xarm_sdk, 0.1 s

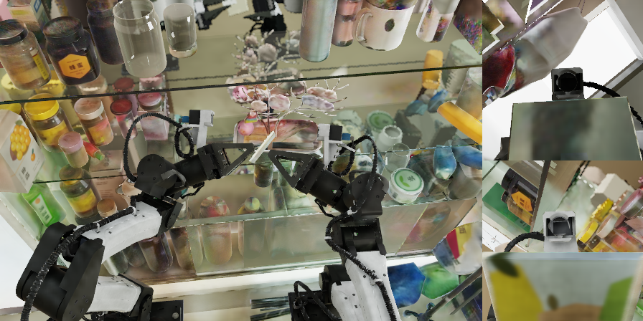R 188 -93 437, 55 81 21, 56 -18 -81, 93. L 210 -40 441, 15 -94 32, -60 17 78, 13. Camera -311 6 1058, 62 -4 -78, -7 -100 -1
right.set_servo_cartesian([187.6, -93.5, 436.8, -75.6, -33.5, -42.4])
right.set_gripper_position(837)
left.set_servo_cartesian([209.8, -40.2, 441.0, 67.8, -32.5, 21.7])
left.set_gripper_position(121)

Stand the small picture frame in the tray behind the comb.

right.set_servo_cartesian([200.2, -86.6, 443.4, -74.9, -34.3, -44.9])
right.set_gripper_position(845)
left.set_servo_cartesian([209.8, -40.2, 441.0, 67.9, -32.3, 21.6])
left.set_gripper_position(0)
